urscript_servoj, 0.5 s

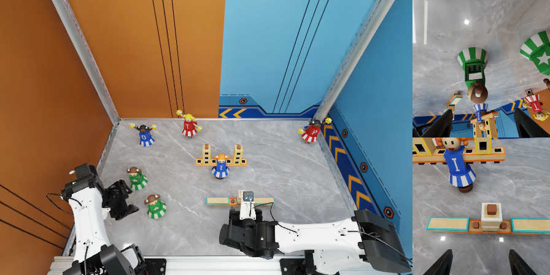R joints 80 80 44 -35 53 70, 180 -69 109, 82 5 -57, 3 -100 -4, 67. L joints 31 65 54 -74 28 -88, 195 330 146, 31 -36 -88, 87 48 11, 71. Camera -122 63 883, 64 0 -77, 0 -100 0
servoj([1.3912, 1.3943, 0.7640, -0.6037, 0.9201, 1.2244]) # right
rq_move(72) # right
servoj([0.5406, 1.1304, 0.9480, -1.2936, 0.4913, -1.5327]) # left
rq_move(60) # left

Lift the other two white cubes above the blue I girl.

servoj([1.3654, 1.4098, 0.7047, -0.5017, 0.9931, 1.1784]) # right
rq_move(69) # right
servoj([0.4965, 1.1904, 0.9199, -1.2479, 0.5318, -1.6305]) # left
rq_move(58) # left
